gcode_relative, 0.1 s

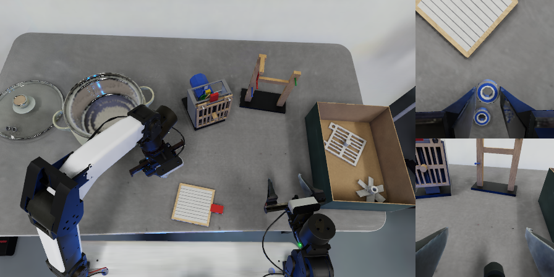R 235 -274 102, 95 14 -28, 14 -99 -2, 87. L 273 82 65, -21 -14 -97, -55 84 0, 27. Camera 15 -4 852, 42 -6 -90, -1 -100 6

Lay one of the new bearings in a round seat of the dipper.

T2 G91 G1 X0.5 Y24.1 Z13.7 A0.0 B0.1 C4.0 S0.0
